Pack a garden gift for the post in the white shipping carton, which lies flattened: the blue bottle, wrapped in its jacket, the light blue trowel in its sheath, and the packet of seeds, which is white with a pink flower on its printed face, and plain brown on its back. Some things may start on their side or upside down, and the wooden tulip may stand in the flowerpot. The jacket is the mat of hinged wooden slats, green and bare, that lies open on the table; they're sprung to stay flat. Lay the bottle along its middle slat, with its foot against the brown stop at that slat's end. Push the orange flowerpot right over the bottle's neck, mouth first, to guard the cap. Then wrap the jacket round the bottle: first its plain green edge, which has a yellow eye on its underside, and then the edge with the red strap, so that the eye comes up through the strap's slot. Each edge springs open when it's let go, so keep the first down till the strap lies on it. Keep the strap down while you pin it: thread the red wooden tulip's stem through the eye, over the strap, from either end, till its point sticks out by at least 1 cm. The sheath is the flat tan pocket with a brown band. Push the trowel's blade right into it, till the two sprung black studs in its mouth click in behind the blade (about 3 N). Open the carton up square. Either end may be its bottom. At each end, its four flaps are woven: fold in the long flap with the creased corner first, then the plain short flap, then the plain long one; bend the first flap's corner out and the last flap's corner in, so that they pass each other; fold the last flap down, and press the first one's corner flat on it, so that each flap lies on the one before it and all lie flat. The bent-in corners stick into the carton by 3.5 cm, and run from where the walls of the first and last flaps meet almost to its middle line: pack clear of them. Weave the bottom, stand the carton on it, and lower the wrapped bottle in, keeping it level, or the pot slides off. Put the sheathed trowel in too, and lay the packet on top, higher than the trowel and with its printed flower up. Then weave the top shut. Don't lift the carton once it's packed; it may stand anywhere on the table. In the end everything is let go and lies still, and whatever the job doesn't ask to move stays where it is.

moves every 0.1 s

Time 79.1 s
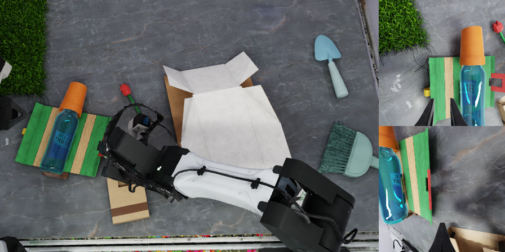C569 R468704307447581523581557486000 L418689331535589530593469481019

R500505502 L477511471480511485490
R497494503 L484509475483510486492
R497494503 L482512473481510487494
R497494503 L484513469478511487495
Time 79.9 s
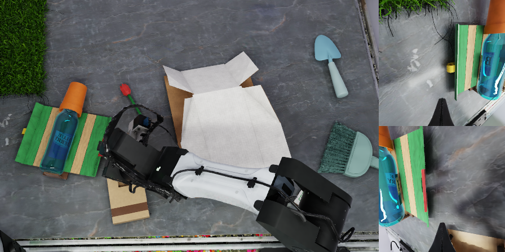C569 R468704307447581523581557486000 L403698325551586500585450482000

R499497502 L503522478484506489500
R500497502 L508518478488505491505
R500497502 L509515481490503492500
R500498502 L508516482490502493500
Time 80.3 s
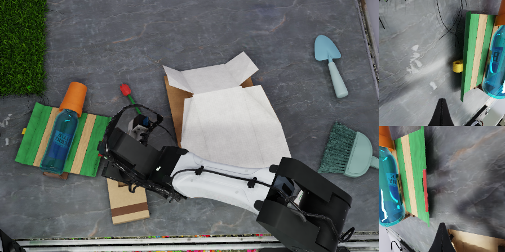C569 R468704307447581524581557486000 L403703323553584493583447482000

R500498502 L507515484491502494500
R500498502 L507508487493501494500
R500498501 L507502489494501494500
R501498502 L508498489494500494500
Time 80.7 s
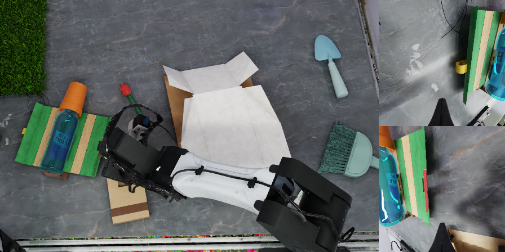C569 R468704307447581524581557486000 L403704322553584493583447482000

R500498502 L508495490495499494500
R500499501 L508495490495499494500
L508495490495499494500
L508495490495499494500
L508495490495499494500
L509495490495499494500
L508496491495500494500
L506497493496500496500
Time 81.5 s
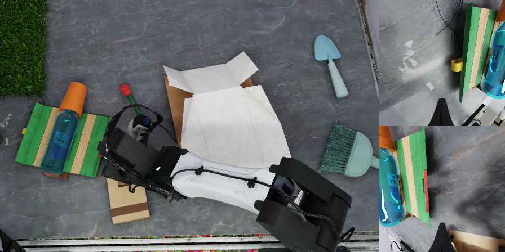C569 R468704307447581524581557486000 L404703321555583491581444484000

L504498494497500497500
L503499496497500497500
L503499496498500497500
L503499496498500497500
L503499496498500497500
L502499496498500498500
L502499496498500498500
L502500496498500498500
L502500496498500498500
L502499496498500498500
L502499496498500498500
R497512500501501501500 L510510495497500495500
R494525500 L518520494497500492500
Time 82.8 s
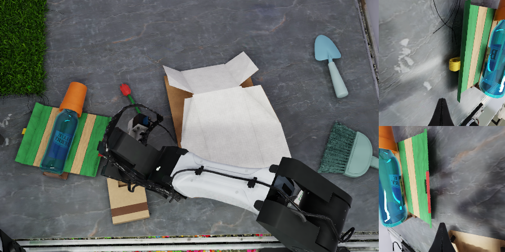C569 R467703308445580525579559486000 L405704320557582490580442485000

R484523504502502503500 L522524493496500490500
R478521508502502502500 L521524496497500491500
R486515504500500500500 L523518498498500490500
R493505500 L525512498498500490500
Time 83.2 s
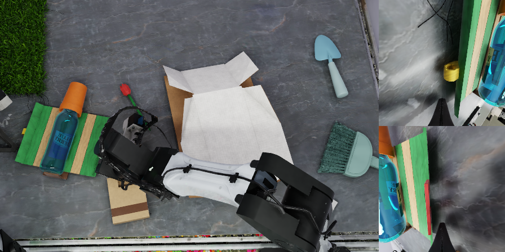C569 R463708311444578528578561485000 L411709317563576488575436487000

R499502497 L526495496498500489500
R500504496 L525482495498501489500
R500504496 L523476494497500491500
R500504496 L523472492497499494500
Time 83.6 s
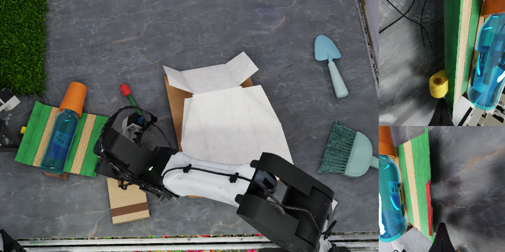C569 R463708311444578528578561485000 L417706317568572488571431487000

R500504496 L524471492497499495500
R500504496 L526472491496499496500
R493506497 L526476491495499496500
R485508498499500498500 L525478490495498496500
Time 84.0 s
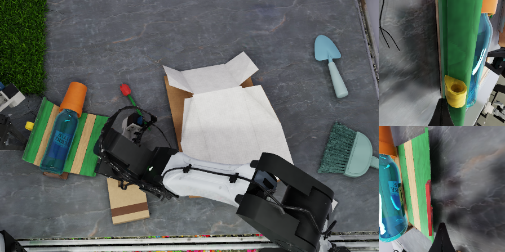C569 R462707311444578528578561485000 L423699316568572488571431485000

R482493499502501506500 L525481492497498496500
R481479500505502514500 L524483495498498497500
R486473501506503518500 L523486497499498498500
R488467503506503520500 L523489498500498498500
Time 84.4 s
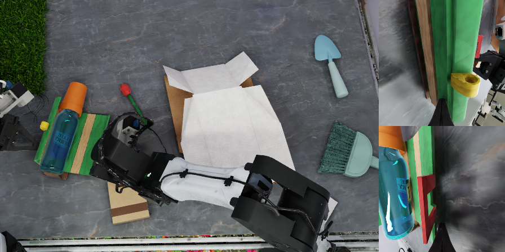C569 R459706310438572530572568486000 L429695315569572488570430485000

R482459505507503523500 L514494499498499499500
R478456506508503525500 L505497500497499499500
R476468505507503523500 L501499501497499499500
R477481504505503521500
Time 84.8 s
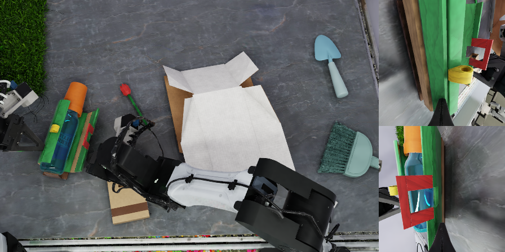C569 R455700311427559535559580488000 L431694314569572488570431485000

R476483504505503521500
R476488504505503521500
R475490505504502519500
R476489506503502516500
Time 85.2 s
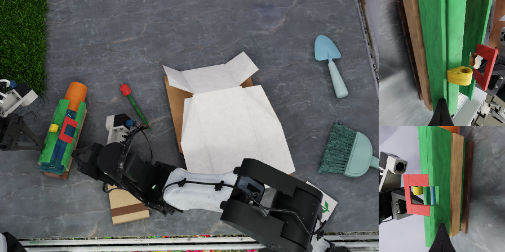C569 R448694312418541540542591492000 L431694315568572488571431486000

R477487506503501514500
R478485506503501512500
R482486505503501509500
R484492503502500507500
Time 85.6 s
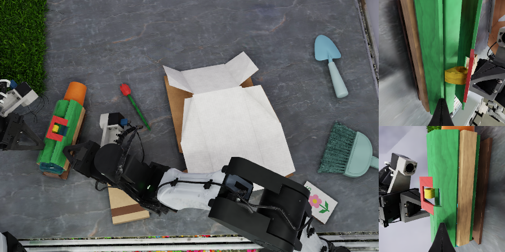C569 R443692314415532542532594493000 L431694315569571487570430487000

R486498502501500505500
R486505501501500503500
R487509501
R490509500
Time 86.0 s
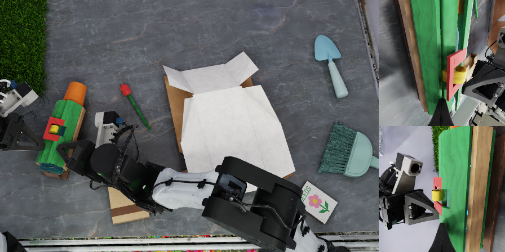C569 R440691314414528542528596495000 L431694314569571487570430488000

R495509500499499499500
R500510499499498497500
R501511499499498497500
R501510499499498497500
R501511499499498497500
R500511499499498497500
R500511498499498497500
R500511498499498497500
R500510498499498497500
R501511499499498497500
R500510499499498497500
R500511498499498497500
R500511498499498497500
R500511498499498497500
R500511498499498497500
R500511498499498497500
R500510498499498497500
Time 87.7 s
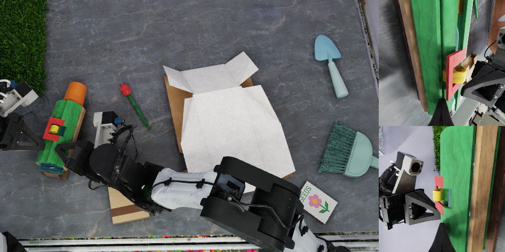C569 R440691314413528542528596495000 L431694314569571487570430488000

R501510499499499497500
R501510499499499497500
R501510499499499497500
R501510499499499497500
R501510499499500497500
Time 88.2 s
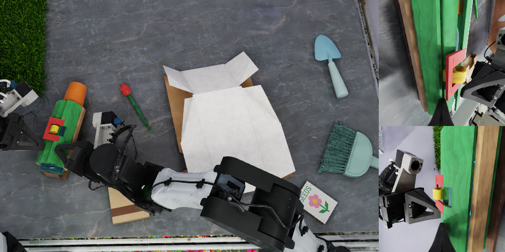C569 R440691314413528541528596495000 L431694314569571487570430488000

R501510500499500497500
R501510500500500497500
R501510500499500497500
R501510500499500497500
R501510500499500497500
R501510500499500497500
R501510500499500497500
R501510500499500497500
R501509500500500497500
R501509500
R501506500
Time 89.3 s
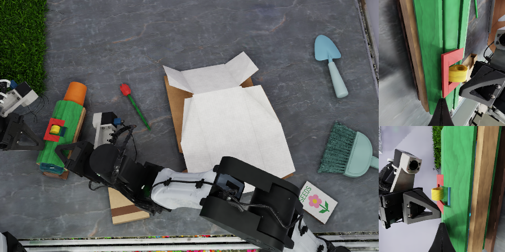C569 R440691313413528541529596495000 L431694314569571487570430488000

R501503500500500499500
R500499499
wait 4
L491498500499500500500
L482495500498501501500
L472486501
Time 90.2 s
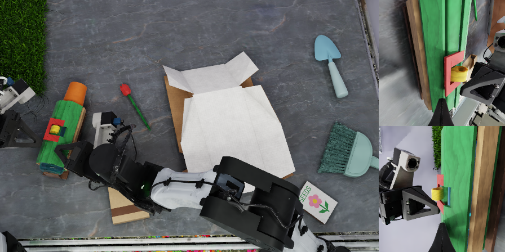C569 R439691314413528541529596495000 L429693317570571488570429488000

L465477498497502501500
L472477495500498506514
L482480491502495510506
L498486490504492514500
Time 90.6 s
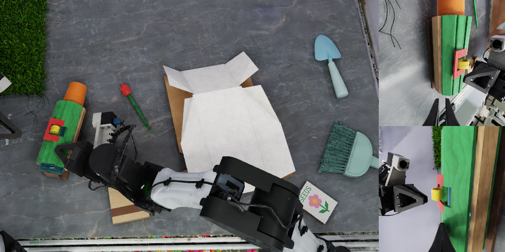C569 R439691314413528541529596495000 L420687319567574494573433489006

L507486495507489518500
L511489504509485520508
L511493512510483521508
L510496519510480520509
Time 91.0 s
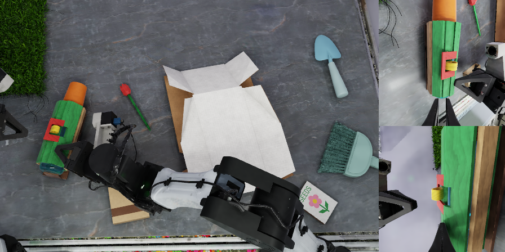C569 R440691313413529541529595495000 L426682318554584508584446492011

L509497523510478520500
L511497527511476520506
L512495530513475521500
L513494533514474521507
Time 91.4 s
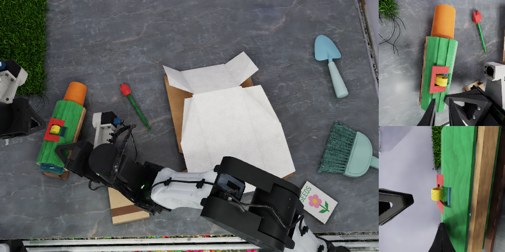C569 R440691313413529541529595495000 L433681322539590519592460500017

L513492536515473520505
L512492541515472519506
L512492544516472518500
L505491540515475515500
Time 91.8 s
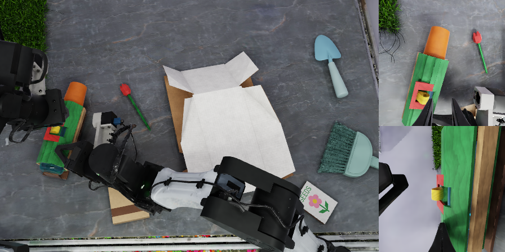C569 R440691313413529541529595495000 L443681329520593531596476512025

L508490542516475516500
L511487542518475517500
L516488538517475520500
L516491533516474521500
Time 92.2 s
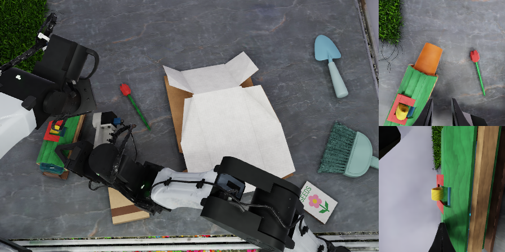C569 R440691313413529541529595495000 L453682338497592540596491526025

L514491534517473522500
L513491534518473522500
L515492534517477519500
L516493533516481515500
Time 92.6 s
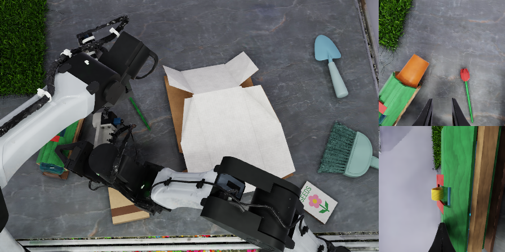C569 R440691313413529541529595495000 L462684346476586545591504541025

L515494531514485512500
L515500530512489508500
L516506529511492505500
L518511527510494503500
